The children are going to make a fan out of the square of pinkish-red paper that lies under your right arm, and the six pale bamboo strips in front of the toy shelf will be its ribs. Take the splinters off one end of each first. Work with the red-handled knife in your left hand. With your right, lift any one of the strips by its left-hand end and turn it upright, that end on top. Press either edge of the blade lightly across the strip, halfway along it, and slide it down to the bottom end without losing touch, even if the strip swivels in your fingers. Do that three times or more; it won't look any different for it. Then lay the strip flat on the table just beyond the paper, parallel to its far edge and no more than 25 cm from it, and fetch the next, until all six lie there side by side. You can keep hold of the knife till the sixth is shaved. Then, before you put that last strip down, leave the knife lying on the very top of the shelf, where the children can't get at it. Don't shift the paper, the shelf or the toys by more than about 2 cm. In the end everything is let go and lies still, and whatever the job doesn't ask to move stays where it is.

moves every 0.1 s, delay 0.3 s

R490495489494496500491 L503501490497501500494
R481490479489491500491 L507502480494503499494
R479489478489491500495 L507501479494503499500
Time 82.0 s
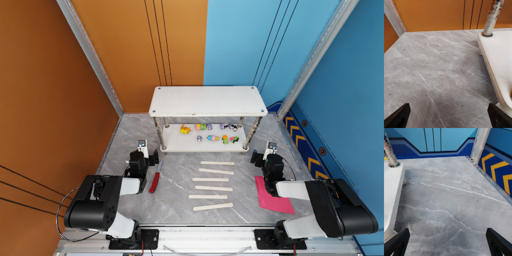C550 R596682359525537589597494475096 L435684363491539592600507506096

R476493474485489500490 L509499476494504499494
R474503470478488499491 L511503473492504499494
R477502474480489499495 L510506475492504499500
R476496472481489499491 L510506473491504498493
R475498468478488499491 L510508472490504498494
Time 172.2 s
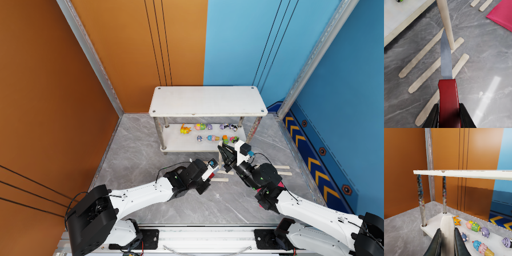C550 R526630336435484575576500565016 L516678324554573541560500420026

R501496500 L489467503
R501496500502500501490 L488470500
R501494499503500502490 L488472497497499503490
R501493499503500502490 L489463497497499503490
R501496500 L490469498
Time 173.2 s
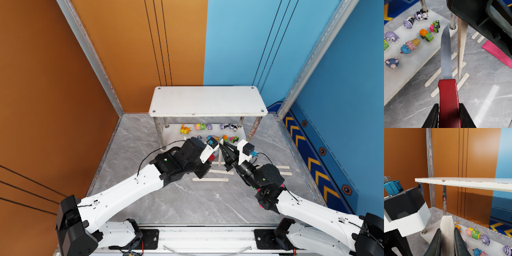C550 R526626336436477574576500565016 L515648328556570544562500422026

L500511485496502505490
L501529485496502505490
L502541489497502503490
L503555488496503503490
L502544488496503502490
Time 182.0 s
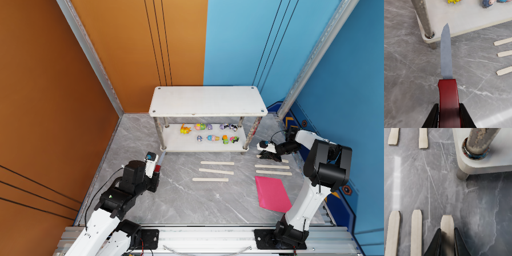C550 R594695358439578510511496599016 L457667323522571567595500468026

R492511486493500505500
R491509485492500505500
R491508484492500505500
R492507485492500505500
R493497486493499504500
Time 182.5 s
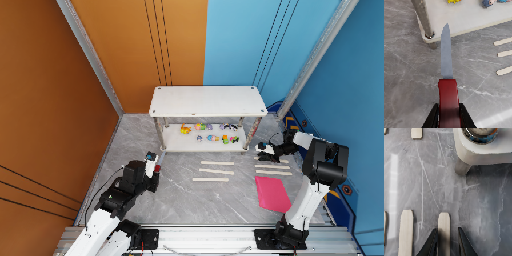C550 R594698359439579511510494599026 L457667323522571567595500468026

R495489489494499503500
R497483492496499501500
R499479497
R501476502
R502475504
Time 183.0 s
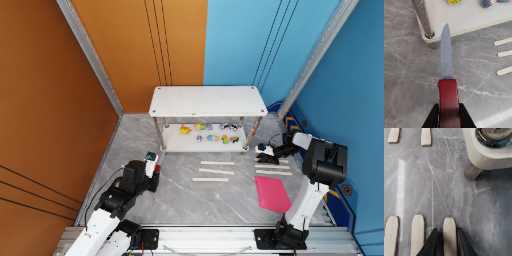C550 R592698355435576505511502599026 L457667323522571567595500468026

R502475505503500498500
R502474505504499498500
R502473506505499498500
R502472506505499498500
R502474506505500498500
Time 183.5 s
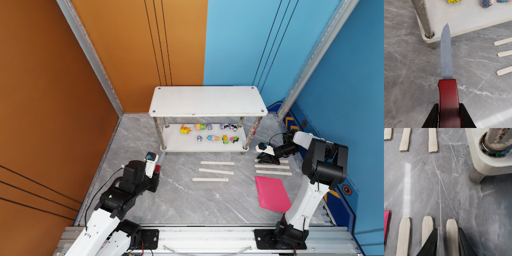C550 R591696354434575502511506599026 L457667323522571567595500468026

R502477506505500498500
R502479506506500498500
R502480506506500498500
R503480506506500497500
R503481506506500498500
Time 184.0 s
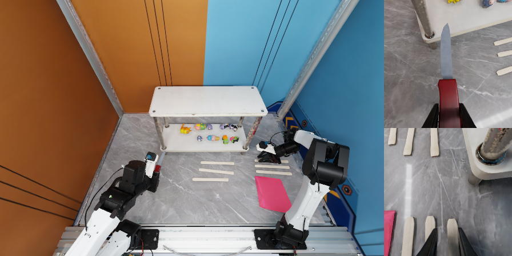C550 R591693354434575502510507599026 L457667323522571567595500468026

R502484506505500498500
R502490504503500499500
R501497501
hold
hold
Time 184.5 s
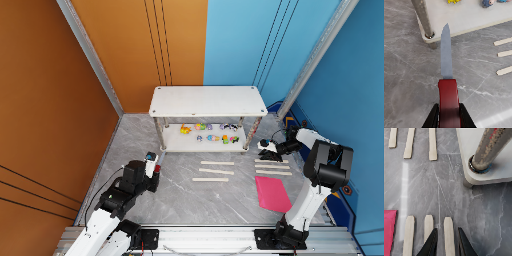C550 R592688355436576506510501599026 L457667323522571567595500468026

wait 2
R495496488
R489490475
R485485463
R488487473
R486490474501500499500
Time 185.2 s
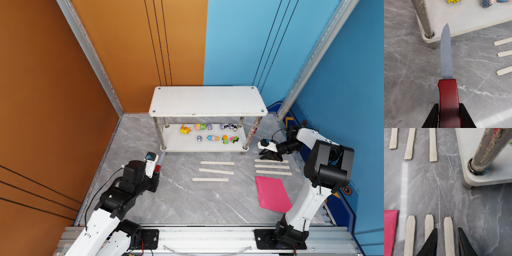C550 R591687352435576505510502599026 L457667323522571567595500468026

R483495470
R478495462498499499500
R484495474
R479498480499500496500
R472503481498501494500
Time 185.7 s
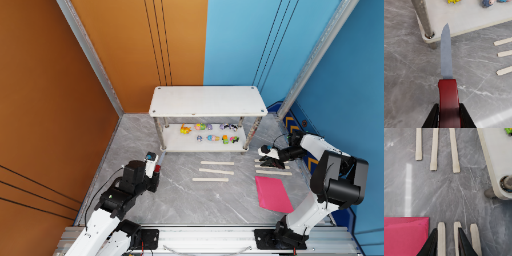C550 R585681338436576505509501600026 L457667323522571567595500468026

R463505477497501493500
R475503486498502494500
R476505496499504492500
R472509501498504490500
R462511500498503488500
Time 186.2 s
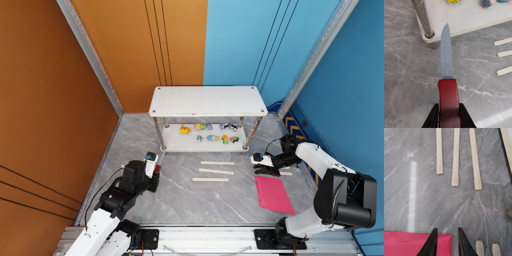C550 R572678329440580503504499600026 L457667323522571567595500468026

R472508502499504490500
R475509505500507490500
R472510506499507488500
R463511505500505487500
R472509507500505490500
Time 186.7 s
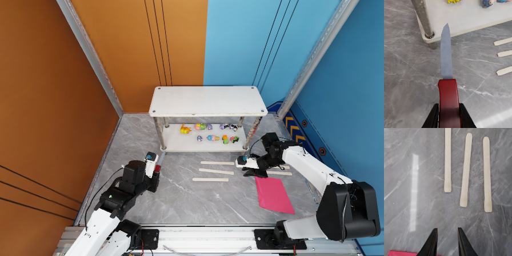C550 R560678327449586501502500600026 L457667323522571567595500468026

R473507513502507490506
R470508515502507489505
R460509513502505487500
R468508512502504490500
R471509513502506490500
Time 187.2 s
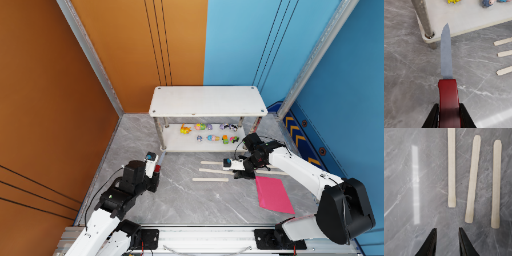C550 R547680325462593498501502600031 L457667323522571567595500468026

R469510512502506489500
R460511511502504488500
R468510507502503490500
R471511506501505490500
R470511506501505488500
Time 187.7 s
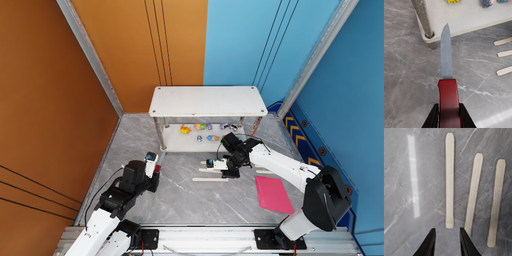C550 R531682326475597498499502600031 L457667323522571567595500468026

R464512508501504488500
R469513504501503490500
R478513503501504490505
R483511504501504491505
R481510505501503492500
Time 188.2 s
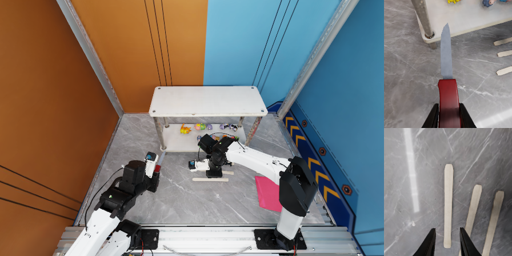C550 R516684327486599499498501600031 L457667323522571567595500468026

R483511503501502492500
R486512502500502493500
R490512502500503494500
R491511503501503495500
R491511502501502495500
